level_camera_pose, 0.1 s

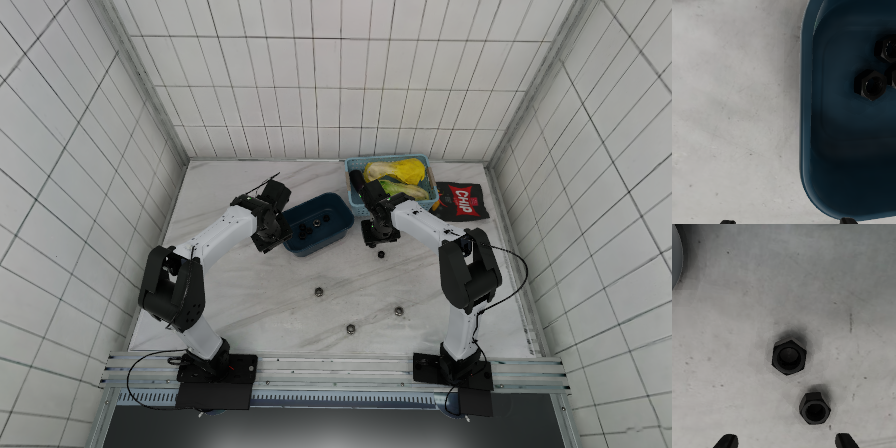R 121 908 541, -4 97 25, 99 0 16, 44. L -168 869 508, 5 97 26, 85 -17 49, 41. Camera 992, 0 84 55, 100 0 0
R530727385496597525599500516044 L458717377505597526585483549041

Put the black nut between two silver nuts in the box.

R531728385496597525599500515044 L458717377505597526585483549042
